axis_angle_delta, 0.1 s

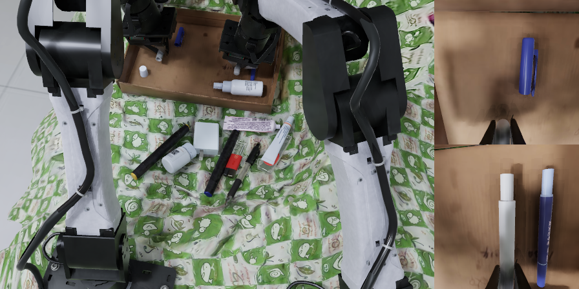R 451 66 48, 21 19 -96, 4 -98 -19, 12. L 455 226 48, 16 -18 -97, 2 -98 19, 12. Camera -118 -2 713, 49 10 -87, 20 -98 0

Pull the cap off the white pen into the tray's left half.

right position: 0.2 -0.6 -1.3; rotation: -0.77 0.40 -0.50 1.8; gripper: 2.5
left position: -0.6 0.0 -0.9; rotation: 0.42 0.67 -0.61 1.5; gripper: 2.6
